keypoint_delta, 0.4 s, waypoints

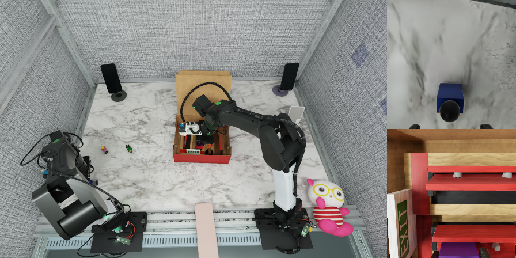R 22 799 462, -32 95 2, 3 -1 100, 27. L -427 790 288, -16 99 -4, -20 0 98, 46. Camera 856, 0 84 55, 100 0 0

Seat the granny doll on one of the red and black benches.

R502493499502500510502500489 L500500500499500504501500495
